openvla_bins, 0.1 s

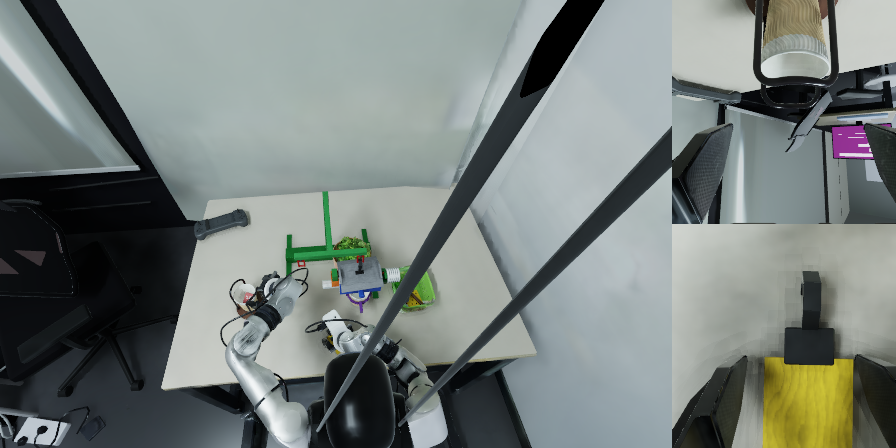R -8 364 1000, -33 16 93, 81 -46 36, 65. L -242 208 936, -69 17 70, -40 72 -57, 82. Camera 1023, -1 -62 -78

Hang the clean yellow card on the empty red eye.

131 126 122 128 128 130 205 135 132 129 127 131 130 238
